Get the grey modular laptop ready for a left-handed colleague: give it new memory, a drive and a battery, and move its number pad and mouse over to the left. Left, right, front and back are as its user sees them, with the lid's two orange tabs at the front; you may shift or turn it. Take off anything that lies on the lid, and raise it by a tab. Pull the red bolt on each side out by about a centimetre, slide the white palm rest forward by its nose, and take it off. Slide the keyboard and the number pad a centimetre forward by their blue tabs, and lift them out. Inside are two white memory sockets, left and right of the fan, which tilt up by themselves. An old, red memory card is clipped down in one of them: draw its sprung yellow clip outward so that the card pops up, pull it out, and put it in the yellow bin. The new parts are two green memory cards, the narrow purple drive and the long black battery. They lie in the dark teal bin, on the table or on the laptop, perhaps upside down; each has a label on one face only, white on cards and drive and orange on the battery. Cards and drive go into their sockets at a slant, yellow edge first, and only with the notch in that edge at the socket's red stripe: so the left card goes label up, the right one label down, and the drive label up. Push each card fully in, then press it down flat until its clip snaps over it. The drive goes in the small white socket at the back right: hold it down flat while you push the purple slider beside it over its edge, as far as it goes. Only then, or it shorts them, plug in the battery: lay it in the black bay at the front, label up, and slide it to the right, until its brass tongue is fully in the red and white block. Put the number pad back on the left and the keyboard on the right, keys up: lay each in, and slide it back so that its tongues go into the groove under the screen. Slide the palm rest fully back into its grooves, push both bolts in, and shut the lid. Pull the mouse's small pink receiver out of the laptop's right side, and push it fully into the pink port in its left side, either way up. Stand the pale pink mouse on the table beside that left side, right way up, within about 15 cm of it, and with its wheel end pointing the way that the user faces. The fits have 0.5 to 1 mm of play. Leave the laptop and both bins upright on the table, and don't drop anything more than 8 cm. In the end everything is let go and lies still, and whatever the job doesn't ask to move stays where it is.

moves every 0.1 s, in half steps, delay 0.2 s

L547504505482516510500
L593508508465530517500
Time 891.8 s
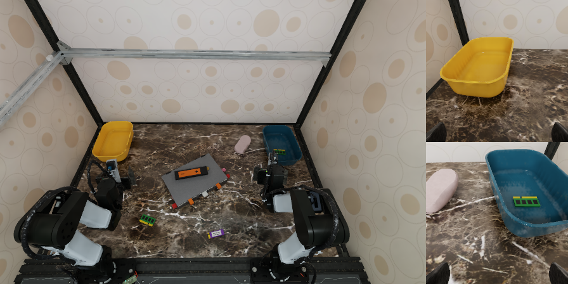C550 R566701378520544587598491482093 L400692370474518595596508525093

L634506514444552530494
L642512517428566541494
L633538506412576550489
L632564489403584553492
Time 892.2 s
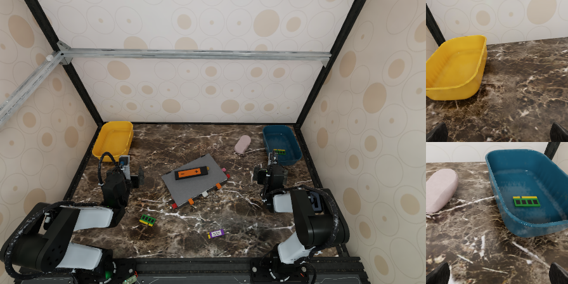C550 R566701378520544587598491482093 L418688374492530595598519502087

L632572474400592554488
L633574465401598552492
L636562460403604546487
L638550457407606539491
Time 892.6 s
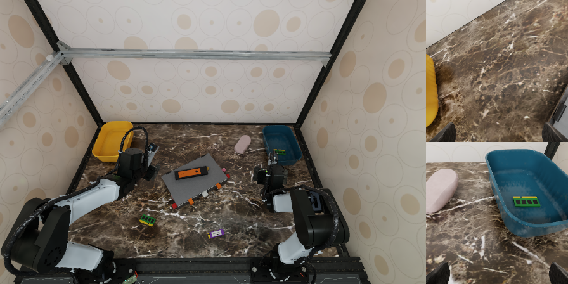C550 R566701378520544587598491482093 L438690378513563577585532459074

L646542453413600534494
L648536446418592527500
L626532439435568519500
L600524439451544513500
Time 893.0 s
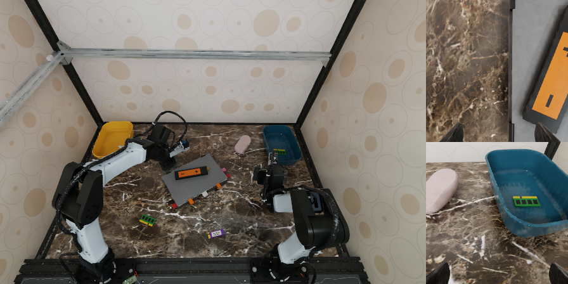C550 R566701378520544587598491482093 L463696382527589536548521415063

L545514439465522510500
L514504454477510506500
L495500468485506505500
L493500478488504504500
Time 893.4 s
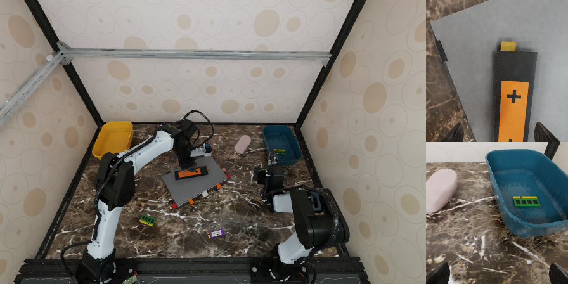C550 R566701378520544587598491482093 L480700377526596511525504403063

L497498483490504501500
L497498486493504500500
L499498490493502500500
L500500493
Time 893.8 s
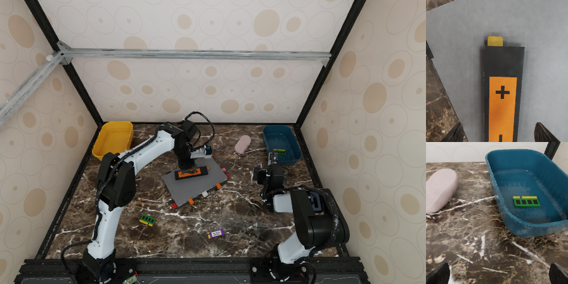C550 R566701378520544587598491482093 L480700375525597508524502403063

hold
hold
hold
hold
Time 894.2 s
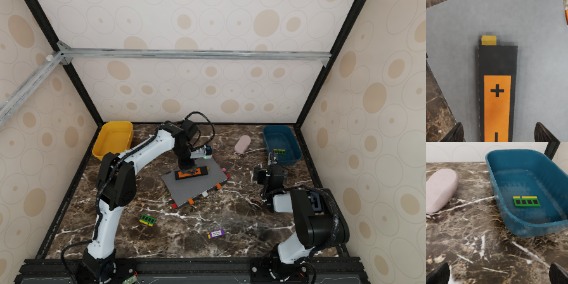C550 R566701378520544587598491482093 L480699374525597505524499403063

hold
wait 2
L502524504504502498500
L503548507506504494500
L504558505505504496500
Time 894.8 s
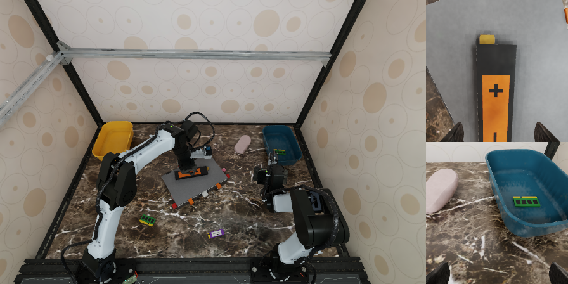C550 R566701378520544587598491482093 L480700374525597505524499403063

L504550505505502496500
L509530511506502494500
L509528508505500496500
L505524503
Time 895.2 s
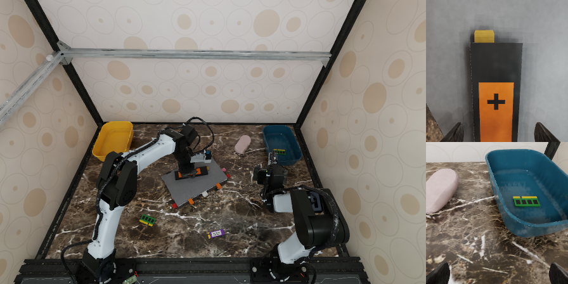C550 R566701378520544587598491482093 L480707374526596506523500403063

L501520498
L499516497
L499514494
L499514494
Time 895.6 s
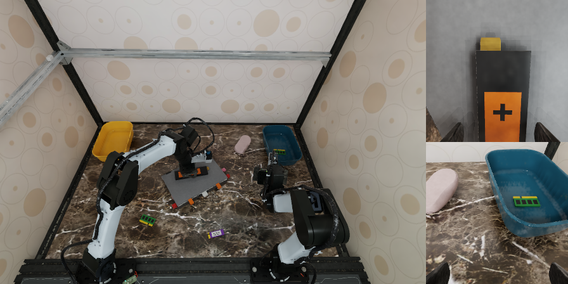C550 R566701378520544587598491482093 L481708376527596508523501403063

L497514493
L499512494
L499506497
hold
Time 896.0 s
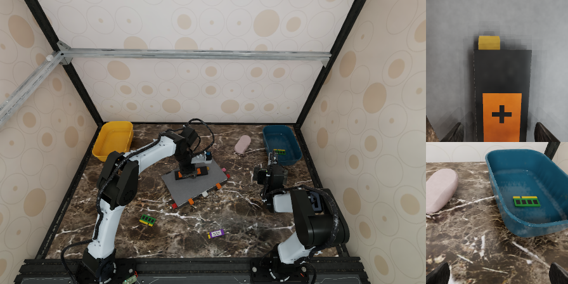C550 R566701378520544587598491482093 L480710375527596507522501403063

hold
hold
hold
L499500497500500500469
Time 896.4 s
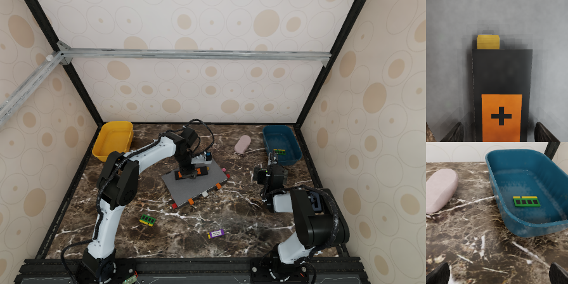C550 R566701378520544587598491482093 L480710375527596507523501403063

L501500498500500500469
L500498500500500500484
L499498502500500500491
L499498502500500500491
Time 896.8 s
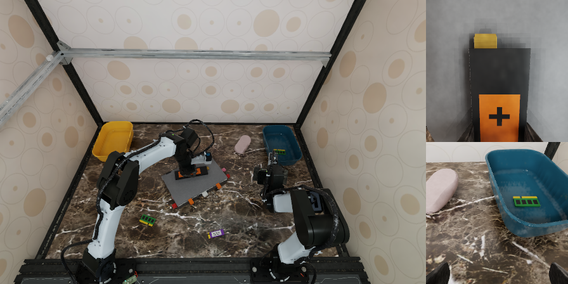C550 R566701378520544587598491482093 L480710375527596507522501403041

L500498500500500500491
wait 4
L500482500
L499464497
L494456465500502500490
L491450437501504498490
L482448392503508499490
L485444363504512498490
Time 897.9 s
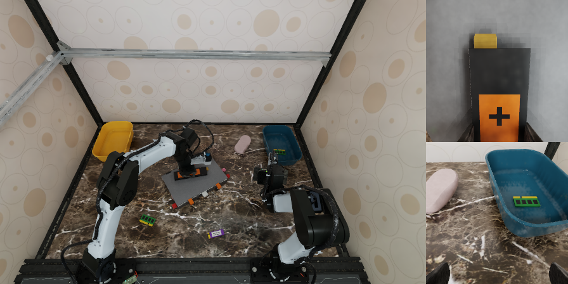C550 R566701378520544587598491482093 L478710371525597504523498403041

L489450354508514496490
L490458359511514495490
L486476364511512495490
L485490366511512495490
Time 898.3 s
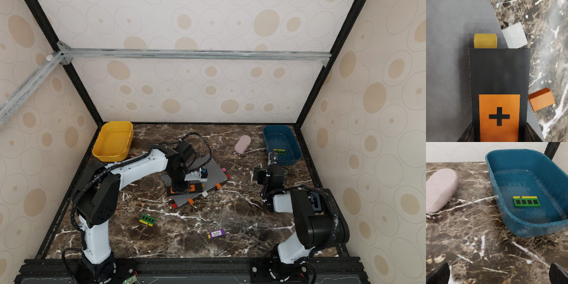C550 R566701378520544587598491482093 L474705345524597499514496401041

L484514375511508495490
L486532383511506495490
L493546419511502495490
L501554451511498495490
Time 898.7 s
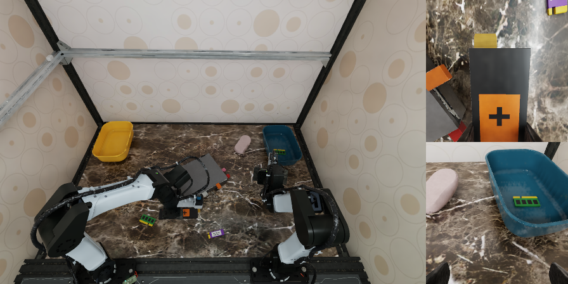C550 R566701378520544587598491482093 L470708319524597497505495400042

L509544489512494493490
L514532507513494492490
L517524518513494492490
L515524517511496495490
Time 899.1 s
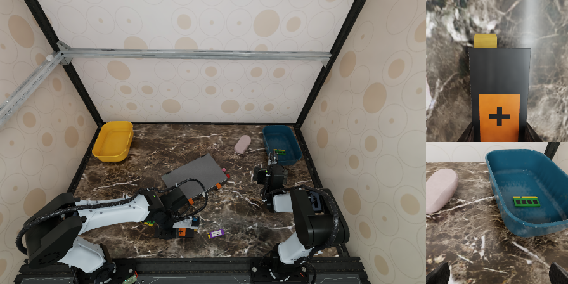C550 R566701378520544587598491482093 L468717310524597497505496400042

L510518514509498497490
L507510512508498498490
L504504508508500498490
L501504506
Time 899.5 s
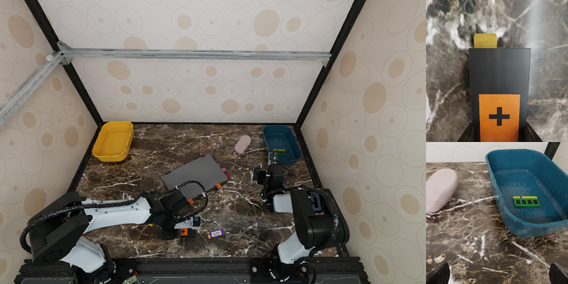C550 R566701378520544587598491482093 L470719312526597499506498400042

L501502506
L498502506
L497502505
L498502503
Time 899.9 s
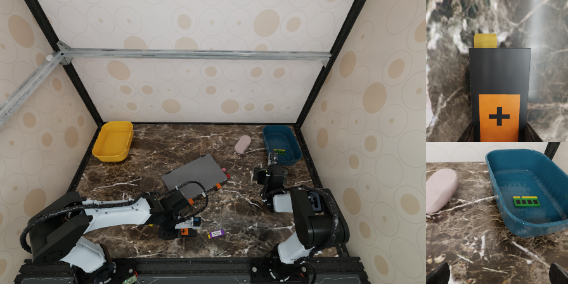C550 R566701378520544587598491482093 L470719312527596501506499400042

L496500502
L496500502
L496500499
L496500499
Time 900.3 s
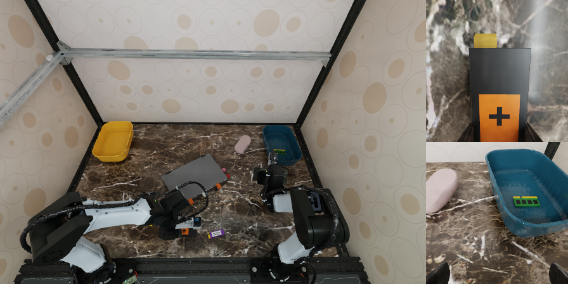C550 R566701378520544587598491482093 L470720312527596502505500400042

L496500499
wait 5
L498500499499498502517
L498500499499498502517
L498500499497500501512
L504498498
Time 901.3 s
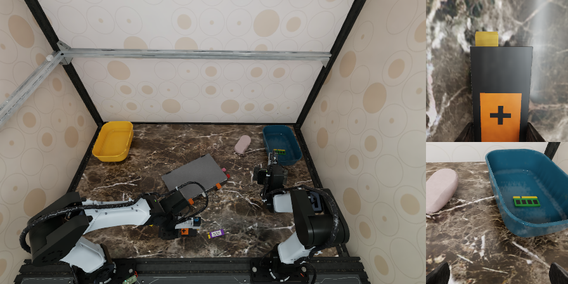C550 R566701378520544587598491482093 L470720313526597503506501400051

L504498498
L505498496
L505498496
L505498496
L504482498
L504464501
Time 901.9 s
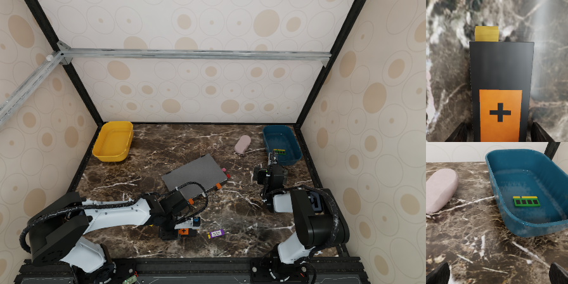C550 R566701378520544587598491482093 L469720312525597502506501400057

L502446501
L507434507
L512442518502478501500
L515456524499460509500
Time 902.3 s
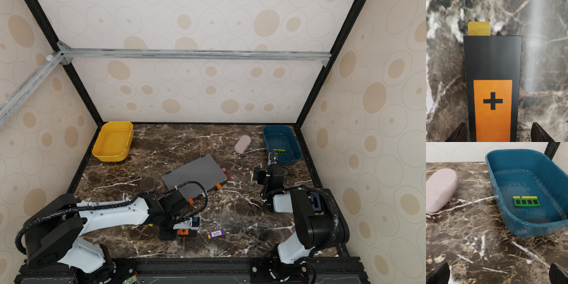C550 R566701378520544587598491482093 L468715311525597501506500400057

L519472534501428517500
L519484541502404526500
L516492542508388527495
L511492545514378526495
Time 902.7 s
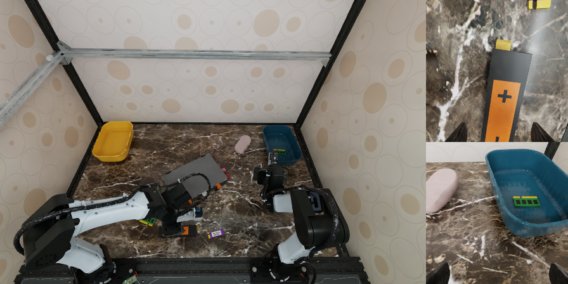C550 R566701378520544587598491482093 L472709315519598505530499404057

L508490546525372521493
L505490547531370518500
L505490547539370514494
L504488548544372510500
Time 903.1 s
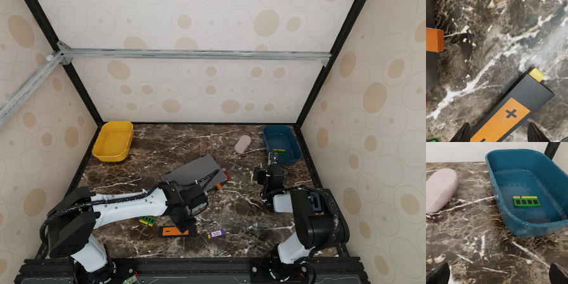C550 R566701378520544587598491482093 L476709319501599515575509435049

L502486552553374504493
L502484552559376498495
L503482554565380492495
L506480557570384488500
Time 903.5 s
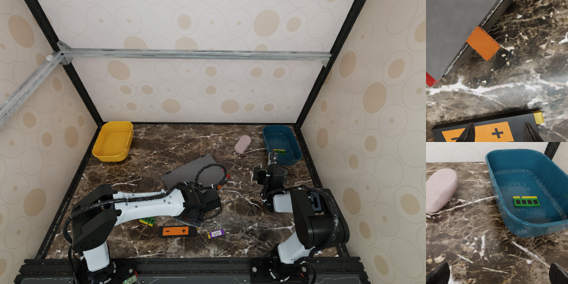C550 R566701378520544587598491482093 L479708325486595529598518490041

L510476562565402488500
L513474564561420487500
L503478550545448494500
L492482533531470501500
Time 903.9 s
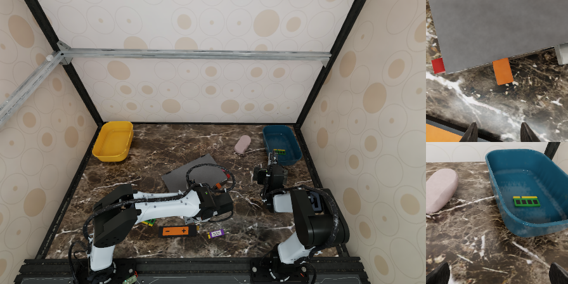C550 R566701378520544587598491482093 L483707332474587542591507541039

L484486521520484506500
L485488516516492508500
L487490516513496509500
L490492515513498509500
